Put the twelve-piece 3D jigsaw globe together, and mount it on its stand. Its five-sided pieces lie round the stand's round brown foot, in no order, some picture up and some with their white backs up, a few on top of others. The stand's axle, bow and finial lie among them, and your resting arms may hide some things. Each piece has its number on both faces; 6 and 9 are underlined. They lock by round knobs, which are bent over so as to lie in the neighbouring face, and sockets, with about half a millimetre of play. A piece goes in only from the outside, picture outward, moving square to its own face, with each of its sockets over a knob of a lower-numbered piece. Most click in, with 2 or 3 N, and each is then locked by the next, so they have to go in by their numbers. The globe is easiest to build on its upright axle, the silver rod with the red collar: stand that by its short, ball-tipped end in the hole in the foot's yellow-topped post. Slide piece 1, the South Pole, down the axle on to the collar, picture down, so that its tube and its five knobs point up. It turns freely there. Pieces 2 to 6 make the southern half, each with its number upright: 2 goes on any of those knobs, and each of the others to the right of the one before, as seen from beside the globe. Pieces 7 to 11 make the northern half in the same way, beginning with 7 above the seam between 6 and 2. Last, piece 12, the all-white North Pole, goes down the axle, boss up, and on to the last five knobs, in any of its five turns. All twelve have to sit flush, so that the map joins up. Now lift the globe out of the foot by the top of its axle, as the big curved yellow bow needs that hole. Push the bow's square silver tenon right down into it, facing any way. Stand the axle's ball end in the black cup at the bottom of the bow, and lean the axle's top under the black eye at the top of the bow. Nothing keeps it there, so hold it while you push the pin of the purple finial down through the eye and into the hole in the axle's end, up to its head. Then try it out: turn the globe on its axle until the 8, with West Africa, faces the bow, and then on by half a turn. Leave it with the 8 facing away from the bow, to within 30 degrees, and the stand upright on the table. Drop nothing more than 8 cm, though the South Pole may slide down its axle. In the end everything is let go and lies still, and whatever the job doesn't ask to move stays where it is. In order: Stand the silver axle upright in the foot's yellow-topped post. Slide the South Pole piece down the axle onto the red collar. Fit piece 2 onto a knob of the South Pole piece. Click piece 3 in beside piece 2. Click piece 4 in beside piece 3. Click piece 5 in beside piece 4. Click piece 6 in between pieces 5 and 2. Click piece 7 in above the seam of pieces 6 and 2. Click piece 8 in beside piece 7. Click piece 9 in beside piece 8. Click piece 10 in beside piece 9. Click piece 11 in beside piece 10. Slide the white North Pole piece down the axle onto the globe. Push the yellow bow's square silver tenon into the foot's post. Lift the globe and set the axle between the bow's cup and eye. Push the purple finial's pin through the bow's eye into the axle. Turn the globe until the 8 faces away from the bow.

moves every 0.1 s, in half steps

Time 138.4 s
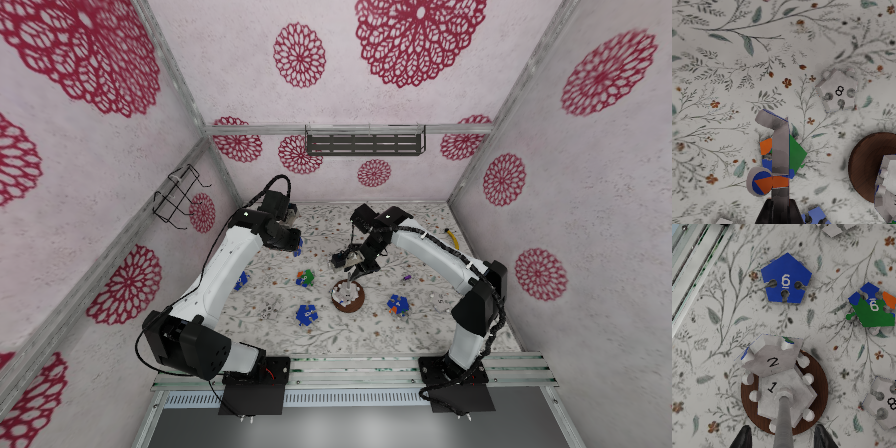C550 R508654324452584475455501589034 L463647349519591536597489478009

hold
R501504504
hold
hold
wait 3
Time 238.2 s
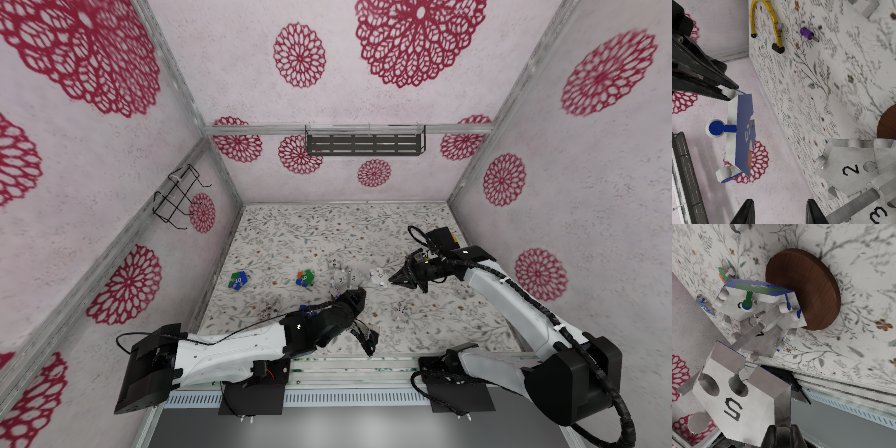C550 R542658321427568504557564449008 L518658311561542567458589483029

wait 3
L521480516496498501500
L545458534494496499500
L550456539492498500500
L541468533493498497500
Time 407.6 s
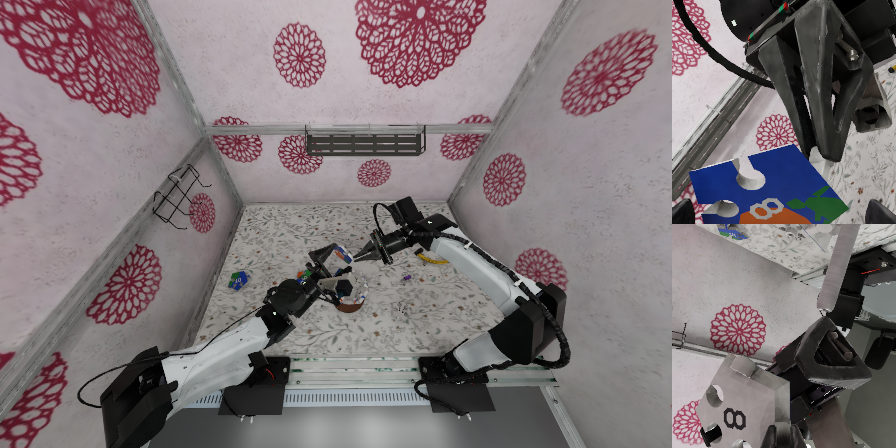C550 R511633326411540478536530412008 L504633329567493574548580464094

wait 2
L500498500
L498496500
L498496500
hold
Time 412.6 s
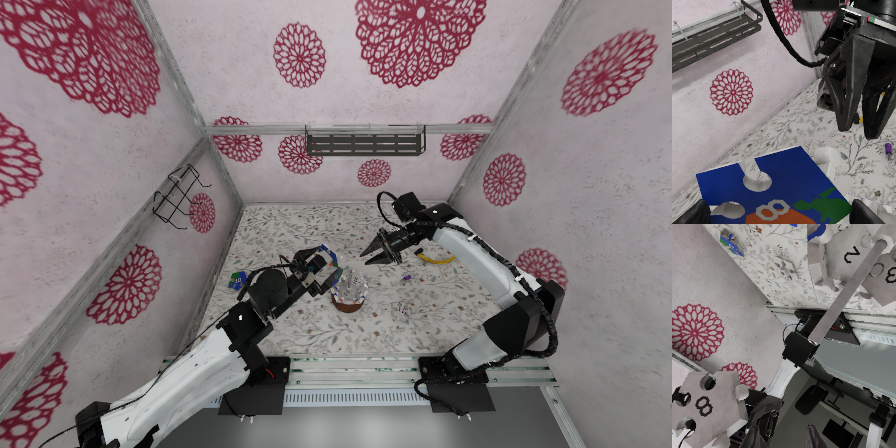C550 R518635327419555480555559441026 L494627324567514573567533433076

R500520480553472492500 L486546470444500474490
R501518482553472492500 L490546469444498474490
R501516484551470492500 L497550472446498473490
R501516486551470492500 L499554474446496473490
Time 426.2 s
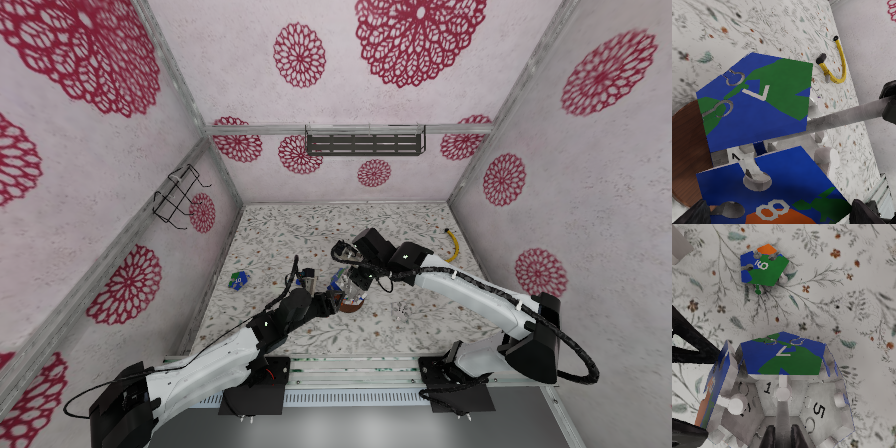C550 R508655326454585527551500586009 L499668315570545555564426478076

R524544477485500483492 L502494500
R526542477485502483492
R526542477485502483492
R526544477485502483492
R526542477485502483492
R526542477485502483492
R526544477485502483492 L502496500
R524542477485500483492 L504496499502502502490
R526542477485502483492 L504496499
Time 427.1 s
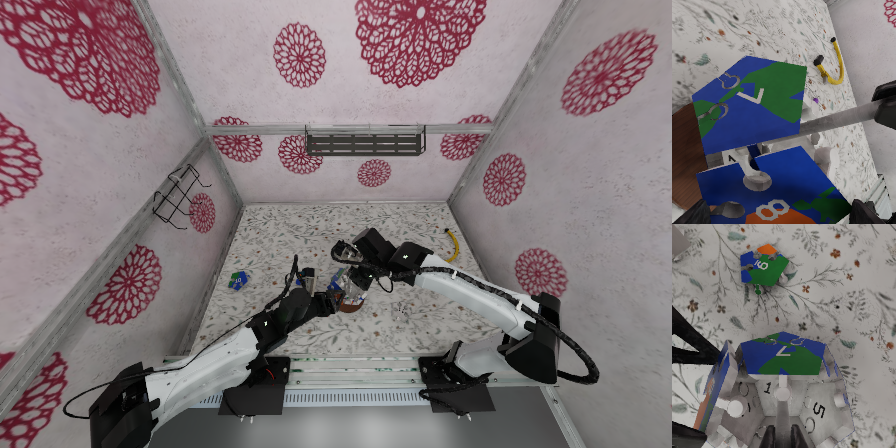C550 R508655326454585527551500586009 L500667315571544555564426478076

R526542477485502483492 L504500499
R526544477485502483492 L502504500
R524542477485500483492 L502506500
R526542477485502483492 L502508500
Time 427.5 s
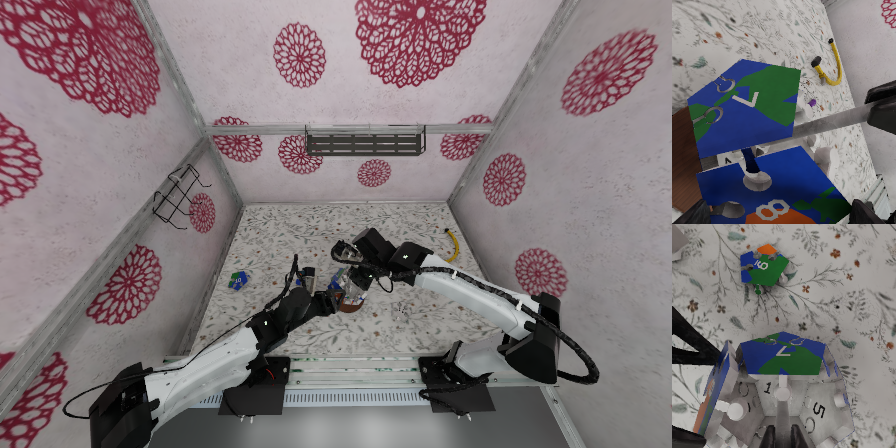C550 R508655326454585527551500586009 L500666315571544555563426477076

R526544477485502483492 L504508501
R526542477485502483492 L504506501
R526544477485500483492 L504502501
R526542477485502483492 L504498501
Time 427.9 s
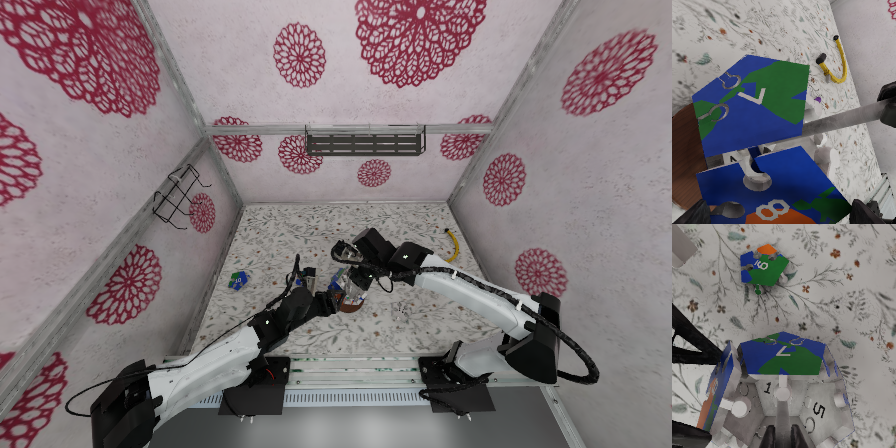C550 R508655326454585527551500586009 L500668315570546555565427478076

R526544477485502483492 L504498501
R526542477485502483492 L505498503
R526542477485500483492 L507496503
R526544477485500483492 L504496501
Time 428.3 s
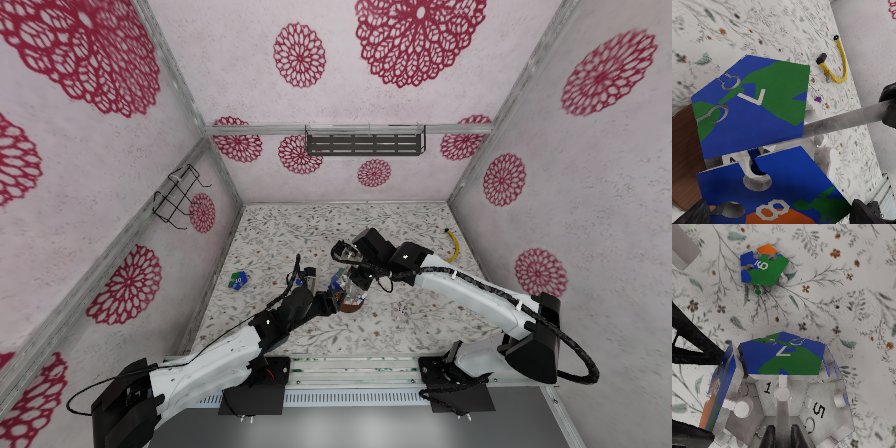C550 R508655326454585527551500586009 L500668316570546555565427478076

R526544477485502483492 L504496501
R526544477485502483492 L502496502
R526542477485502483492 L502496502
R524544477485500483492
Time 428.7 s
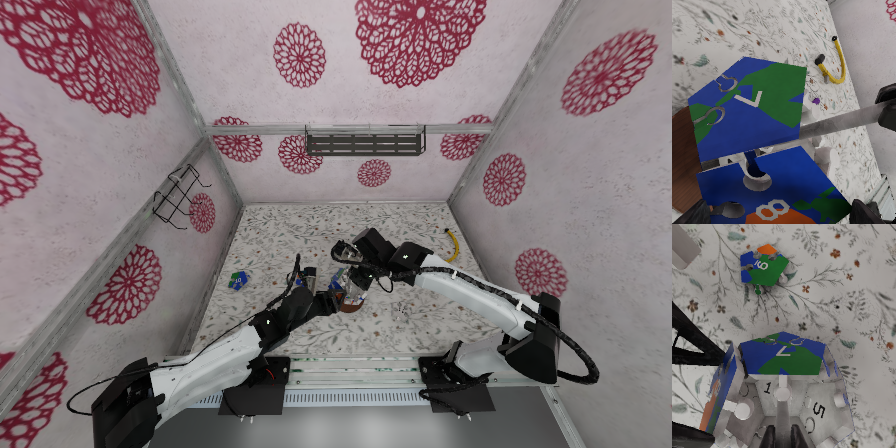C550 R508655326454585527551500586009 L501668316570545555564427477076

R526544477485500483492
R526542477485500483492
R526542477485502483492
R526544477485502483492
R526544477485502483492 L500502502
R526544477485500483492 L499502504
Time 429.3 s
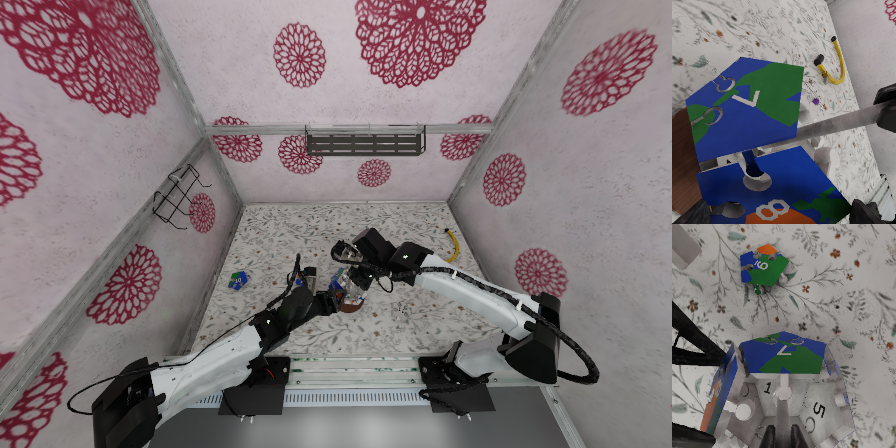C550 R508655326454585527551500586009 L501668316571545555564427477076

R526544477485500483492 L501502506
R526544477485502483492 L501502506
R526542477485502483492 L503502504
R526544477485502483492 L501500504
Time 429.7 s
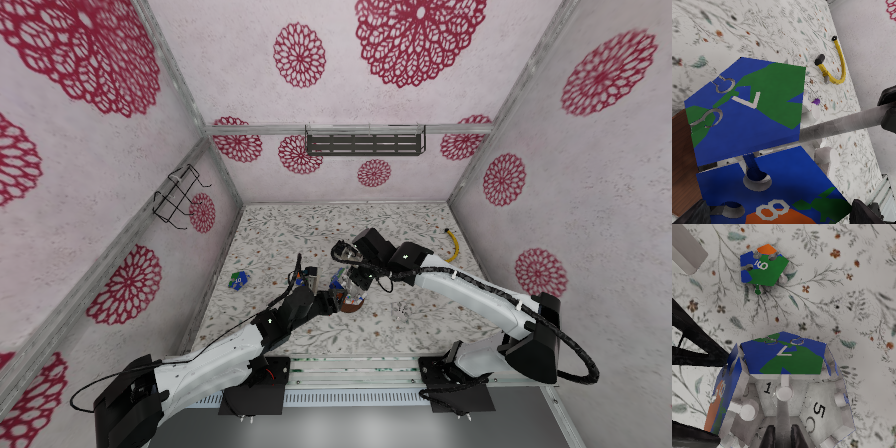C550 R508655326454585527551500586009 L501668316570545555564427477076

R526544477485502483492
R526544477485500483492
R526542477485500483492 L500502502
R526542477485500483492
R526544477485502483492
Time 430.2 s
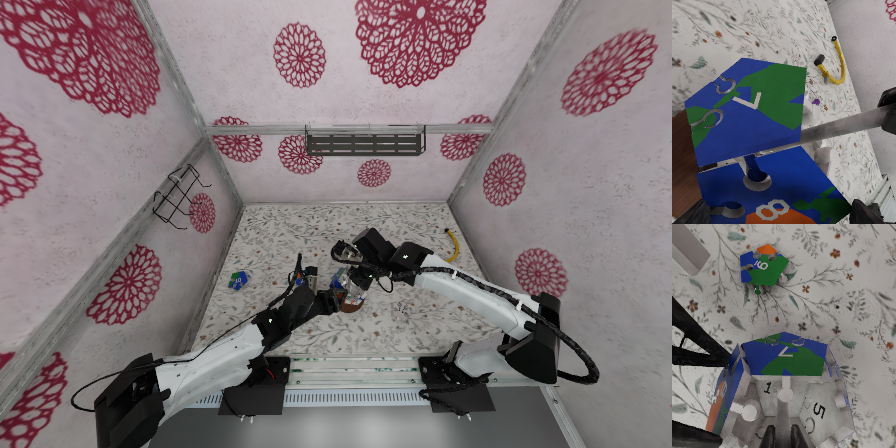C550 R508655326454585527551500586009 L501668316571545555564427477076

R526544477485502483492
R526544477485502483492
R526542477485500483492
R526544477485500483492
R526542477485502483492
R526544477485502483492
R526544477485502483492
R526544477485500483492
R526544477485500483492
R526544477485500483492
R526542477485502483492
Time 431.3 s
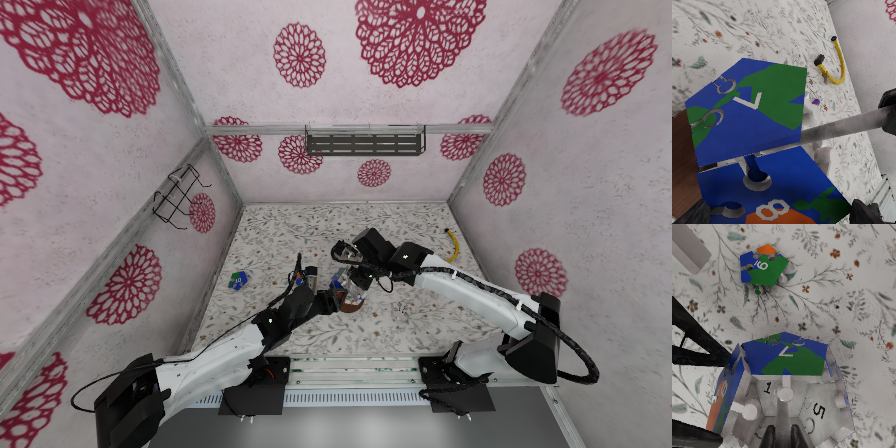C550 R508655326454585527551500586009 L501668317571545555564427477076

R526544477485502483492 L500500500500498500514
R526544477485502483492 L500500500500498500512
R526544477485502483492 L500500500500498500511
R526544477485500483492 L496504501
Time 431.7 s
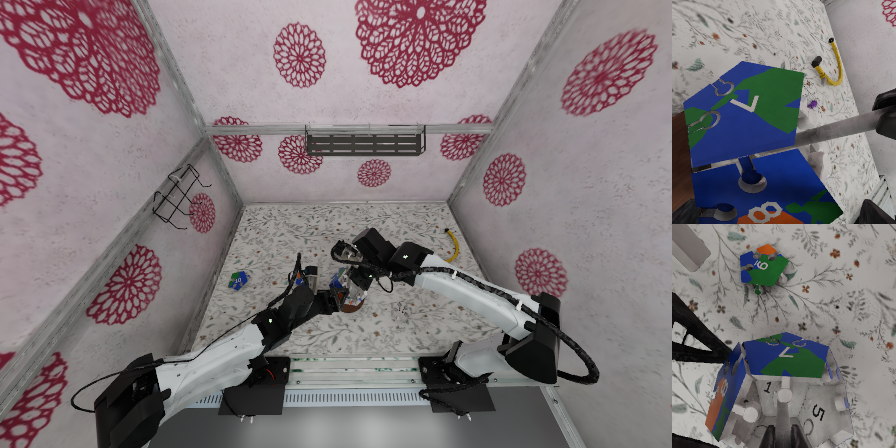C550 R508655326454585527551500586009 L502668317571544555564427476087

R526544477485500483492 L496506501
R526544477485500483492 L496506499
R526544477485502483492 L488500492
R526544477485502483492 L481496487
R526544477485502483492 L474492480
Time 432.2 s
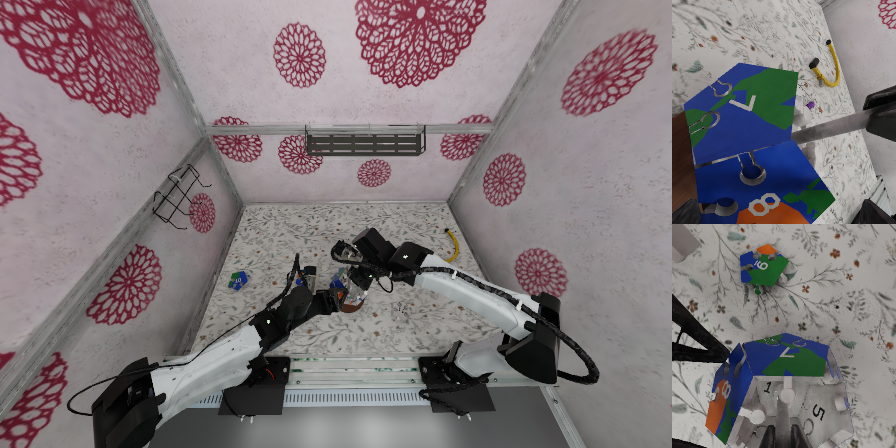C550 R508655326454585527551500586009 L501666316572542556563426476087

R526544477485502483492 L473496477
R526544477485500483492 L472518483495500507500
R526542477485500483492 L473544489492500510500
R526544477485500483492 L474562491490500512500
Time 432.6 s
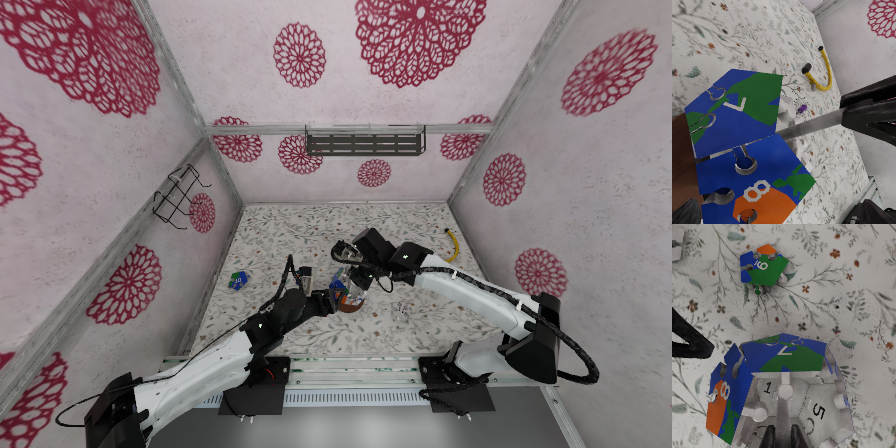C550 R508655326454585527551500586009 L498664315571541557562425476087

R526544477485502483492 L474570491490500512500
R526544477485502483492 L482552489494502509460
R526542477485502483492 L490530492497504505460
R526544477485500483492 L495516493498504502460
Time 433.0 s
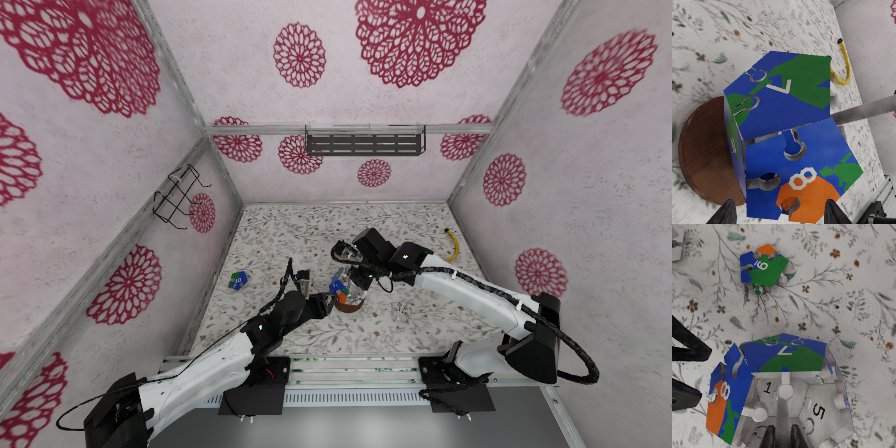C550 R508655326454585527551500586009 L495670314569545556565427479044

R526544477485500483492 L497514494500504502460
R526542477485502483492 L497514493501504504461
R526544477485502483492 L497514493501504504481
R526542477485502483492 L497512493
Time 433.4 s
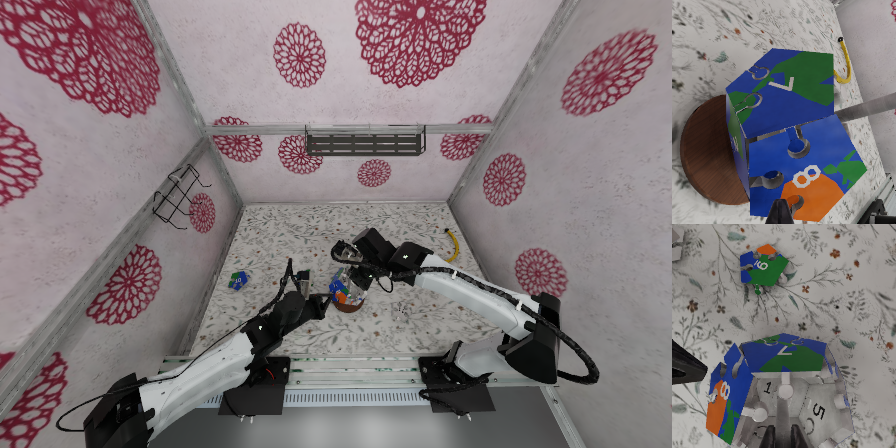C550 R508655326454585527551500586009 L495670314570545556565427478000

R526544477485500483492 L497508496
R526544477485500483492 L500506498
R526544477485500483492 L507510505
R526542477485502483492 L516512509
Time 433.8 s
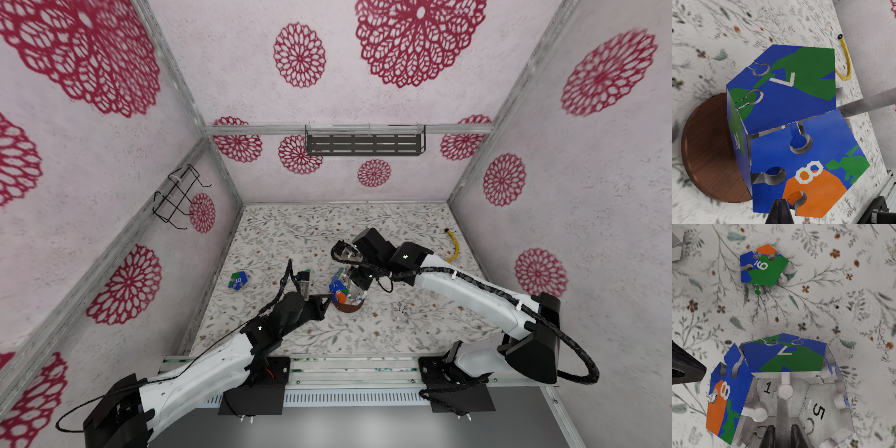C550 R508655326454585527551500586009 L495671314570545555565427477000

R526542477485502483492 L521510512
R526544477485502483492 L521510514
R526542477485500483492 L517498513
R526542477485500483492 L514488512503500493500
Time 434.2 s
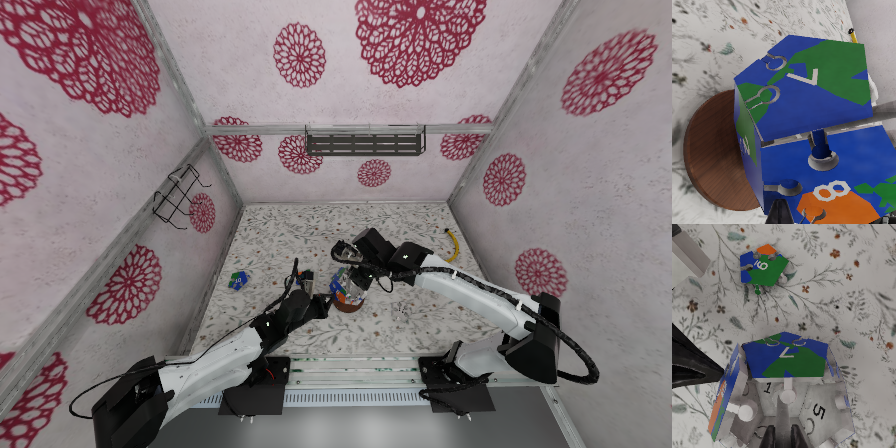C550 R508655326454585527551500586009 L497675315569548554567429479000

R526544477485502483492 L510488508503500495500
R526544477485502483492 L509490504
R526542477485502483492 L509490502
R526544477485500483492 L507490503
R526544477485500483492 L507490505
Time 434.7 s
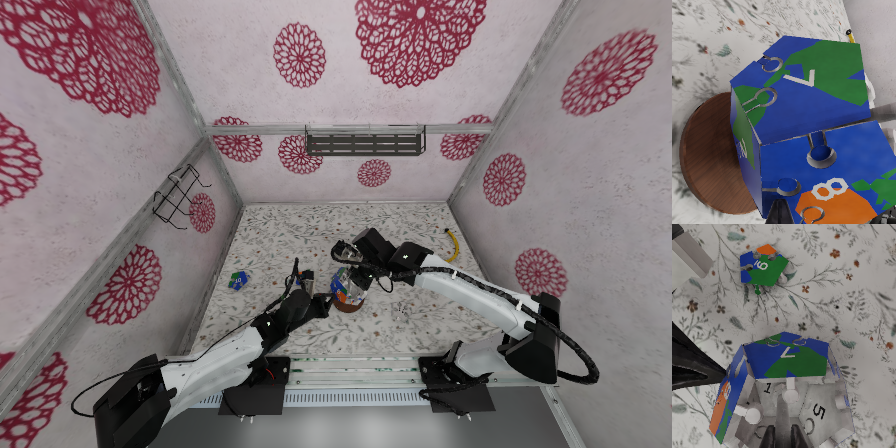C550 R508655326454585527551500586009 L498675316569548554566428478000

R526542477485500483492 L507490503
R526542477485502483492 L505490503
R526544477485502483492 L505488503
R526544477485502483492 L498484498
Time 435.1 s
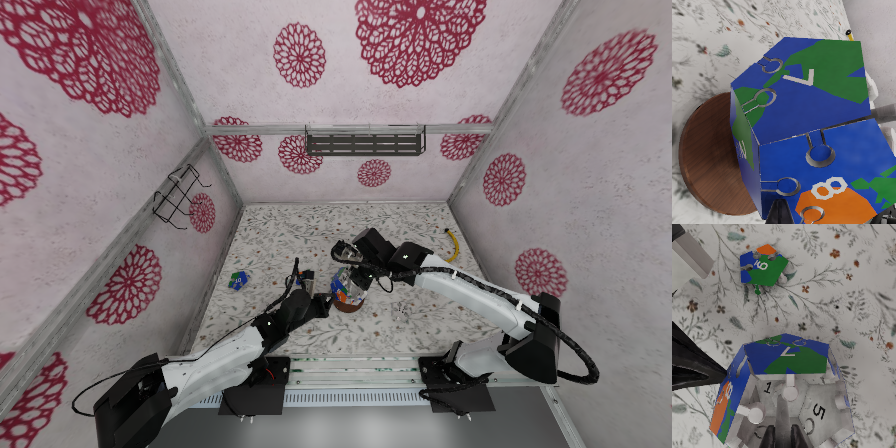C550 R508655326454585527551500586009 L498675316569547554566428478000

R526544477485502483492 L493482495
R526544477485500483492 L489480494
R526542477485500483492 L484490491
R526542477485500483492 L481502487495498505500
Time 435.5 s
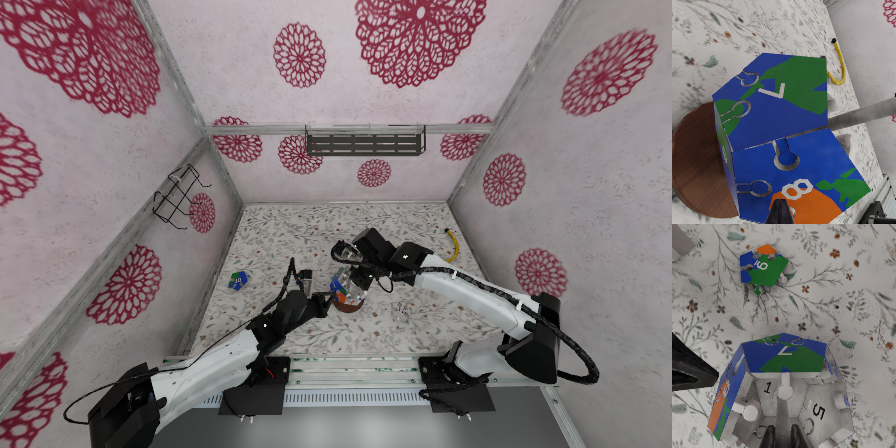C550 R508655326454585527551500586009 L498670316571542556563426476000

R526544477485502483492 L481508483493500505500
R526544477485502483492 L481512487493498507500
R526544477485502483492 L484516491493498507500
R526544477485500483492 L488522492491498508500
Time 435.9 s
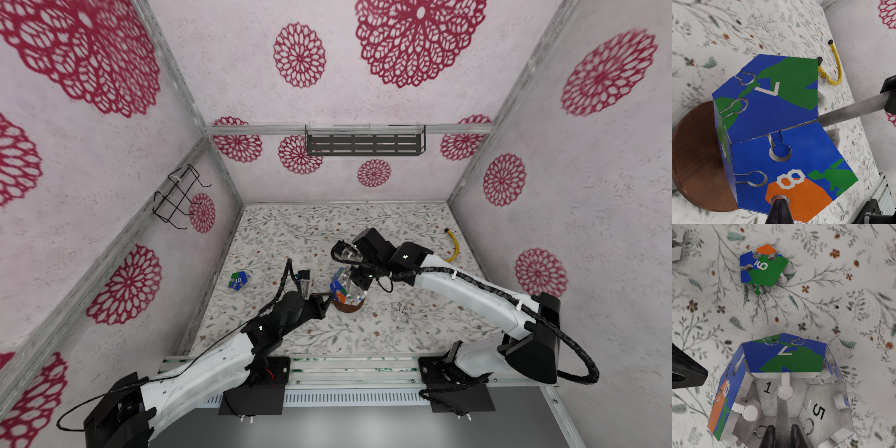C550 R508655326454585527551500586009 L496669314572542556563426475000

R526544477485500483492 L489522494491498508500
R526544477485500483492 L489518496493498507500
R526544477485502483492 L489518496493498507500
R526544477485502483492 L491514496495498505500
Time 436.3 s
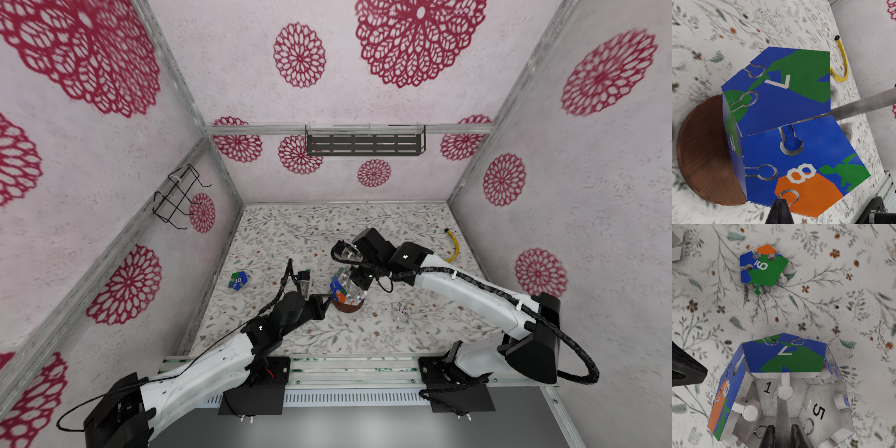C550 R508655326454585527551500586009 L496671314570544555564427477000

R526542477485502483492 L495508497
R526544477485500483492 L496504499
R526544477485500483492
R526542477485500483492
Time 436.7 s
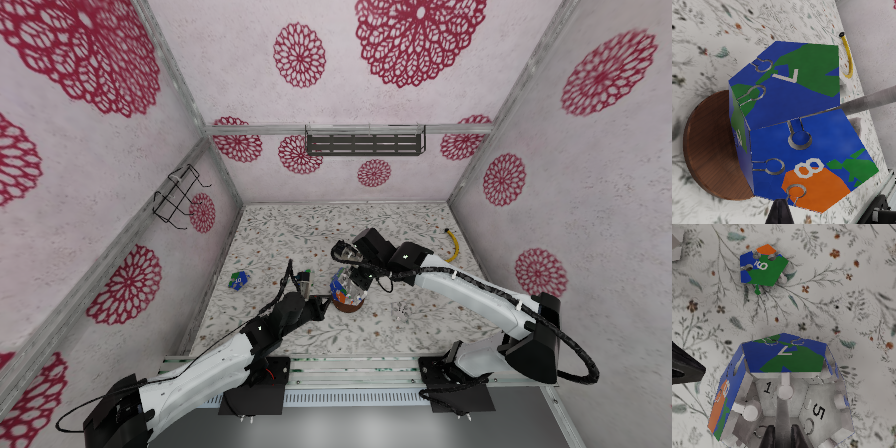C550 R508655326454585527551500586009 L495671313570546555565428477000

R526544477485502483492
R526544477485502483492
R512520488492500491492
R500498498498500500492
R500498498498516500492
R502500498498530500492
R502500498498544500492
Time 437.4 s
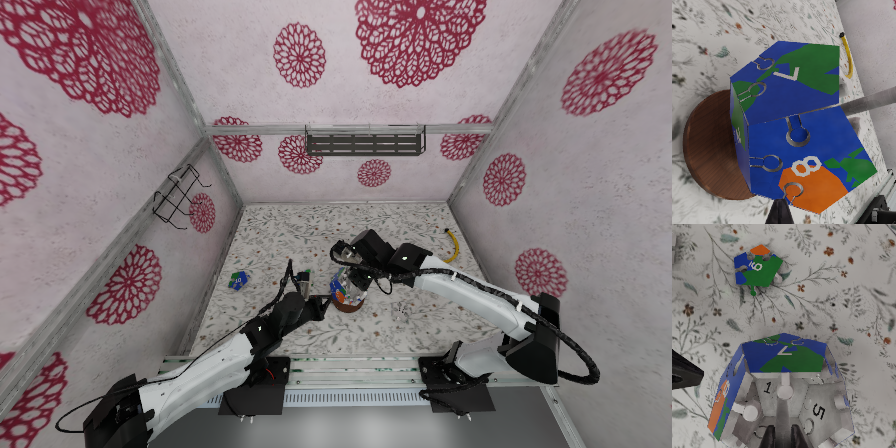C550 R508655326456585530557500582010 L495671313570546555565427478000

R502500500498550500492
R504500499496540503492
R504500501496526503492
R502500500496514503522
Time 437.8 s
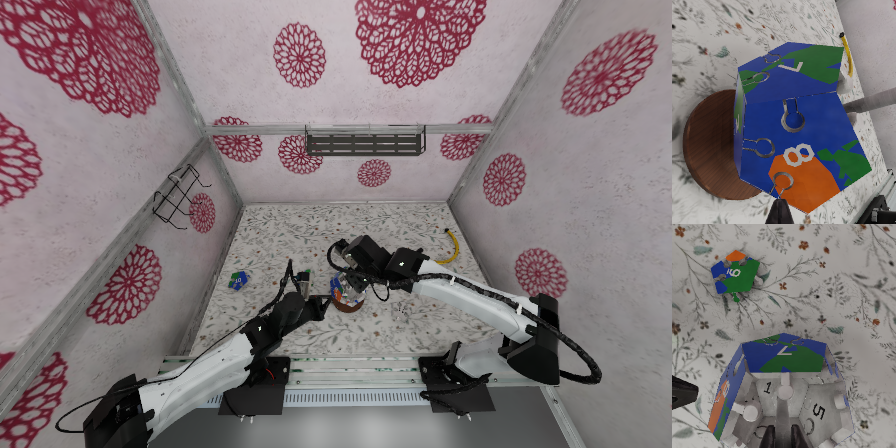C550 R509655326462585537569499572010 L495671313570546555565427478000

R500500498496508501522
R499500496498504500517
hold
hold
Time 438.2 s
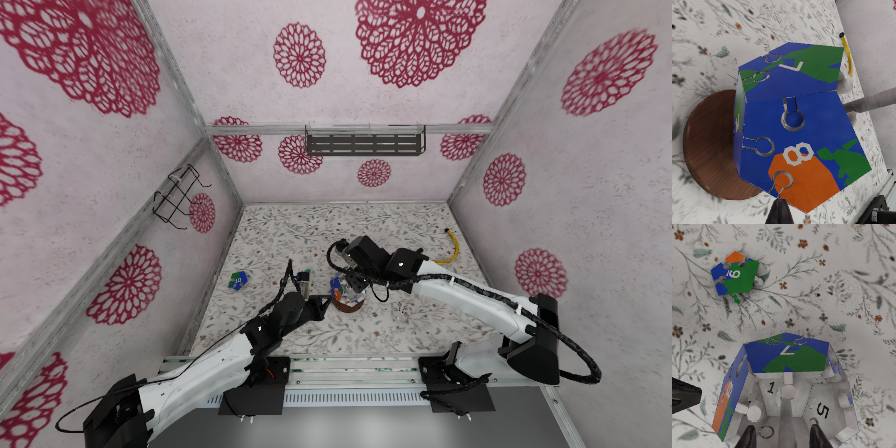C550 R508655326462585537571501570030 L495671313570546555565427478000

hold
R506492497
R507486495
R512474490
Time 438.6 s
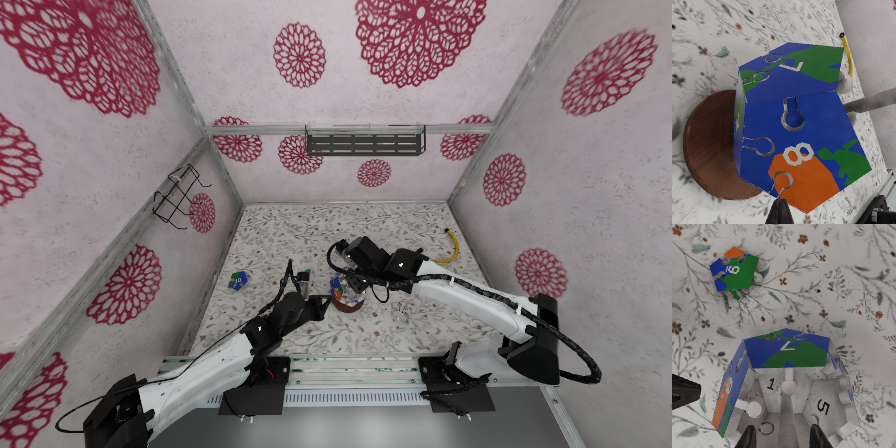C550 R509656325463586536572501570030 L495671313570546555565427478000

R514460487
R520436486504496501500 L484492489498500502500
R522416488505494503500 L467482478
R521404492506478499500 L452488481491502518500
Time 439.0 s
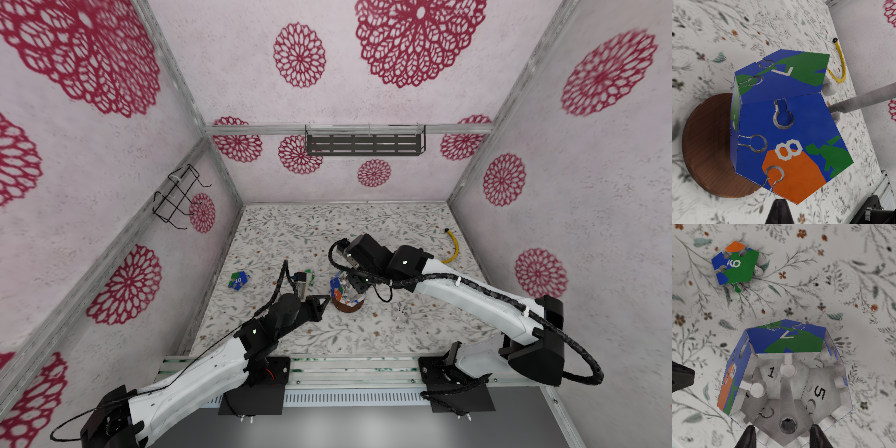C550 R510650323464586535571500570030 L492667312570542557563426477000

R517402495505464495500 L443504490484502534500
R515410493504452491500 L445520498475506550519
R517428493502446487500 L446526494472512554519
R518448486499442484500 L446530494470514557533
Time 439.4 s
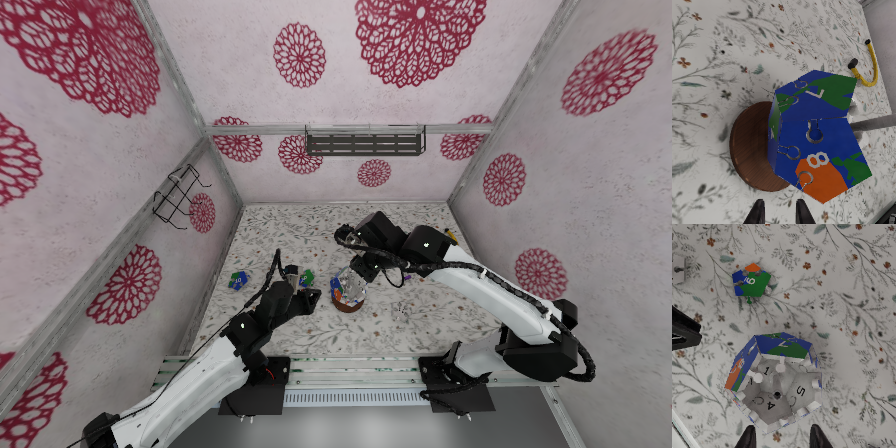C550 R511634325459585533557496582030 L484666316559558556576437485023

R519454482497438484500 L446530494470514557520
R519462480497440486500 L449524497470516555529
R518468478498440488500 L449518499467518553519
R516484477496448491505 L451512511464518547529
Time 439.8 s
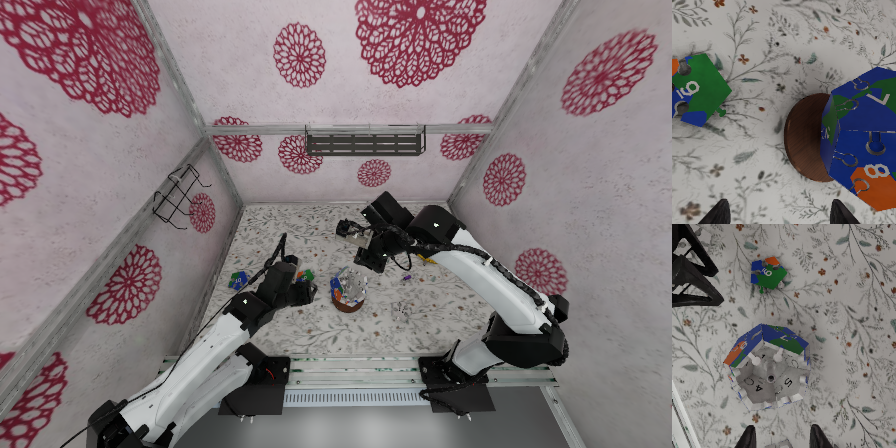C550 R513627325457587524535492593031 L476668320542578546590457490060

R512492477495454493505 L457508518459520544520
R508498480495462497500 L462510534456522537529
R505498485496466499500 L467514541453522531520
R502496487496474501500 L476510523461520522511
